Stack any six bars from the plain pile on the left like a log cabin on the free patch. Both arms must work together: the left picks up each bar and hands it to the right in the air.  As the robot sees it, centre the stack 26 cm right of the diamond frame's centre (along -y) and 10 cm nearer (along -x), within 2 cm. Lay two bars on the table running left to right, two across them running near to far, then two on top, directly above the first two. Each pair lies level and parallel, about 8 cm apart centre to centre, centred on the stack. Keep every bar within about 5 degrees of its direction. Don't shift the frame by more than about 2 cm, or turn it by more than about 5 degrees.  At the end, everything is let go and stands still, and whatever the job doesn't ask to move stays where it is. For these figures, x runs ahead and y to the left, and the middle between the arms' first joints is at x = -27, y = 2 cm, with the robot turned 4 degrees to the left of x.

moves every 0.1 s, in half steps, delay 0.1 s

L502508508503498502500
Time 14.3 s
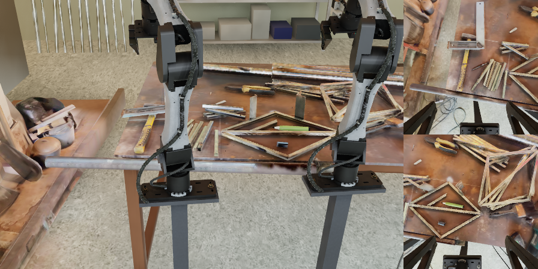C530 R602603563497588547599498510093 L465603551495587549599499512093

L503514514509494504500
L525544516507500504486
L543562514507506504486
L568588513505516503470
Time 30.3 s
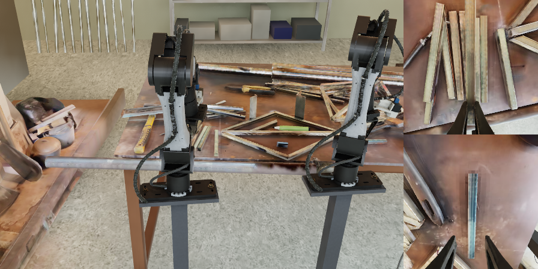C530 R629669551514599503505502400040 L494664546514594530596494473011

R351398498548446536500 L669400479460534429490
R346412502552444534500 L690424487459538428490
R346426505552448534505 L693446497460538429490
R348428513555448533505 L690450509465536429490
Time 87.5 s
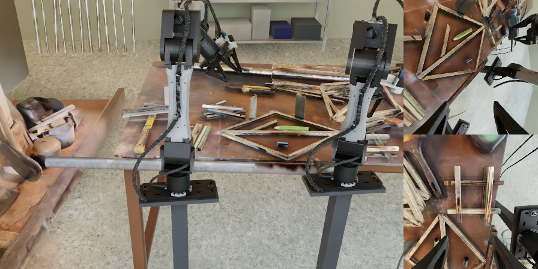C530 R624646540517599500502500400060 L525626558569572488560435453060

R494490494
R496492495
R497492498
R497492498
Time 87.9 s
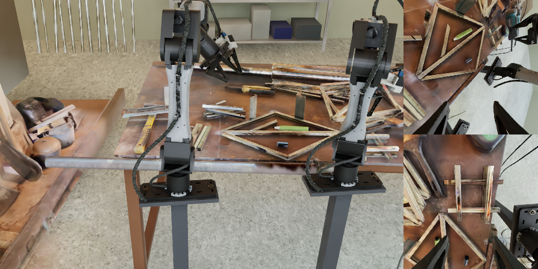C530 R624646540516599499502499400060 L525626558569572488560435453060

R498492499
R499496497
hold
hold
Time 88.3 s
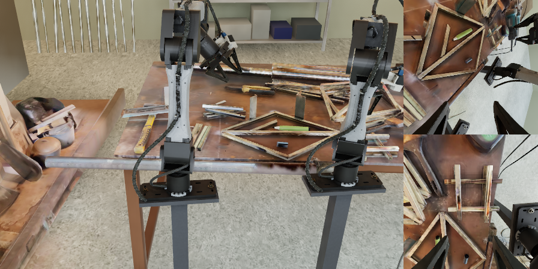C530 R623644540516599499501498400060 L525626558569572488560435453060

hold
hold
hold
hold
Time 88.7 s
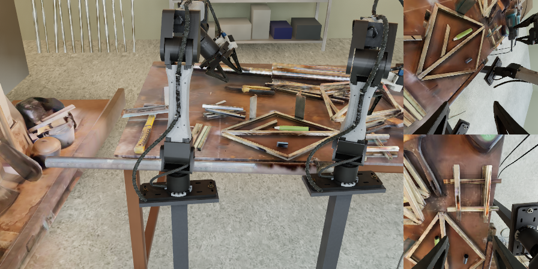C530 R623644540516599498501498400060 L525626558569572488560435453060

hold
hold
hold
hold
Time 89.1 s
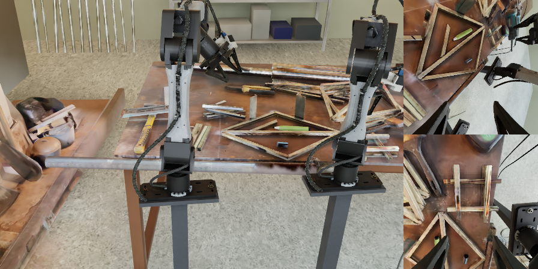C530 R623644540516599498501498400060 L525626558569572488560435453060

hold
hold
hold
hold
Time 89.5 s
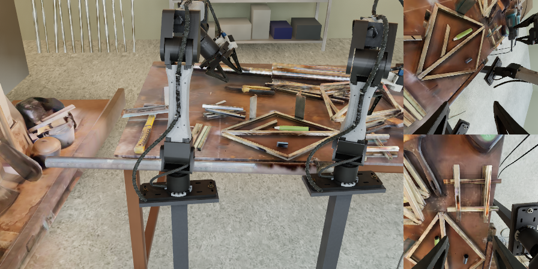C530 R623644540516599498501498400060 L525626558569572488560435453060

done
